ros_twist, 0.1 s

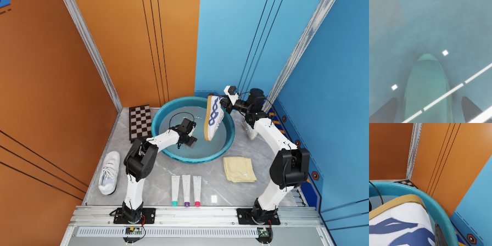R 491 -118 345, 55 83 -8, 81 -51 29, 14. L 417 35 51, 41 -27 -87, -55 -83 0, 80. Camera -124 57 882, 64 1 -77, 1 -100 0

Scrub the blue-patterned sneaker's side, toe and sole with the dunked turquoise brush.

right_twist: {linear: {x: 0.000, y: 0.000, z: 0.000}, angular: {x: 0.00, y: 0.00, z: 0.00}}
right_gripper: {position: 0.000}
left_twist: {linear: {x: 0.004, y: 0.001, z: 0.003}, angular: {x: 0.00, y: 0.00, z: 0.00}}
left_gripper: {position: 0.080}
